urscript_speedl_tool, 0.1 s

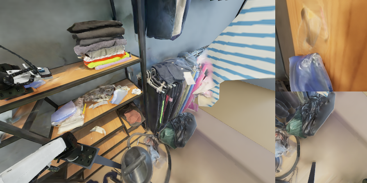R 517 169 170, 10 88 46, 98 -1 -21, 94. L -470 146 259, -41 60 68, 32 80 -51, 56. Camera 768, -7 67 74, 99 11 0

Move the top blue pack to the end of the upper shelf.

speedl(in_tool([0.000, 0.000, 0.000, 0.00, 0.00, 0.00]), a=5) # right
rq_move(0) # right
speedl(in_tool([-0.001, 0.006, -0.020, -0.01, 0.02, 0.02]), a=5) # left
rq_move(100) # left
